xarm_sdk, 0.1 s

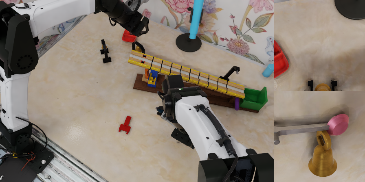R 314 -148 69, 30 -35 -88, 94 -3 33, 51. L 531 211 177, 61 -13 -78, -21 -98 -1, 86. Camera -7 -140 714, 46 30 -83, 54 -84 -1
right.set_servo_cartesian([313.9, -148.4, 69.1, 159.3, 19.0, 81.3])
right.set_gripper_position(468)
left.set_servo_cartesian([531.0, 210.6, 177.3, -179.4, -38.5, -12.5])
left.set_gripper_position(787)

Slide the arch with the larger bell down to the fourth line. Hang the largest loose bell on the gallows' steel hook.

right.set_servo_cartesian([328.5, -147.8, 37.3, 160.9, 18.3, 81.3])
right.set_gripper_position(475)
left.set_servo_cartesian([562.1, 198.7, 154.1, -179.9, -46.5, -12.4])
left.set_gripper_position(797)
